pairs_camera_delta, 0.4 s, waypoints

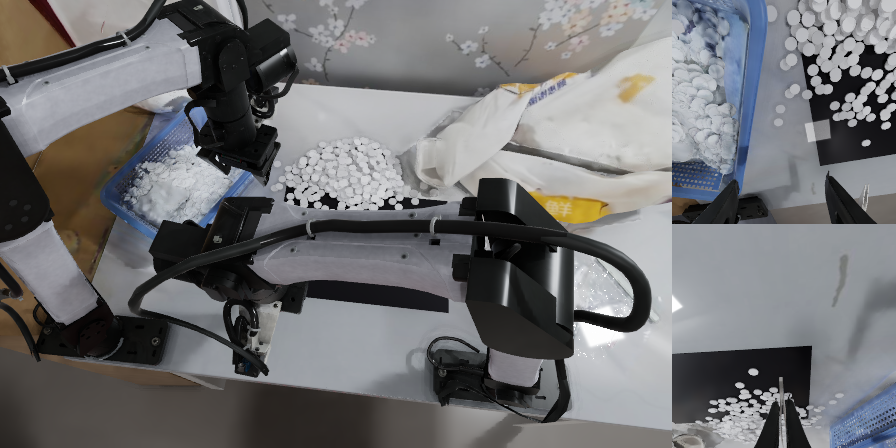R -84 97 634, 4 28 96, -98 -16 8, 3. L -141 -79 680, -1 49 87, 94 29 -16, 59. Camera 704, -1 -44 -90

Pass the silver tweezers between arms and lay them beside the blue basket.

R: position x=-12 y=+9 z=+3 rotation rx=+0.3 ry=+0.0 rz=-2.4 grip=-3 | L: position x=+28 y=+48 z=-31 rotation rx=-3.7 ry=-3.8 rz=-5.9 grip=+1
